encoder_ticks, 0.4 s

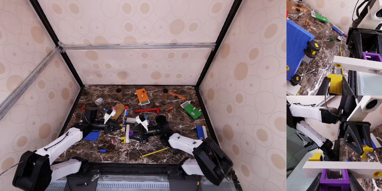R joints 39 76 26 42 -60 22, 157 7 209, -15 99 -6, 87 10 -48, 38. L joints -16 67 35 -10 63 8, 217 90 183, 9 -95 -30, -83 -24 51, 21. Camera -121 -72 885, 64 2 -77, 2 -100 -1
2488,2914,2348,2524,1364,2293,38,1863,2811,2441,1929,2761,2134,21

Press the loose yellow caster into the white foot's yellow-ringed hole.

2488,2920,2348,2548,1360,2293,0,1863,2809,2428,1937,2775,2131,16
